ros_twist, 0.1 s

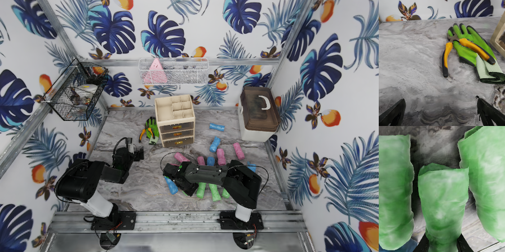R 145 -50 27, 6 -7 -100, -63 -78 2, 26. L 380 276 49, 89 2 -45, 0 -100 -4, 94. Camera -116 -58 886, 62 0 -78, 0 -100 0

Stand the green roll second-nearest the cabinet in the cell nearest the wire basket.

right_twist: {linear: {x: 0.024, y: -0.006, z: 0.089}, angular: {x: 0.08, y: -0.39, z: 0.28}}
right_gripper: {position: 0.000}
left_twist: {linear: {x: -0.007, y: -0.020, z: 0.060}, angular: {x: -0.02, y: -0.01, z: -0.09}}
left_gripper: {position: 0.068}
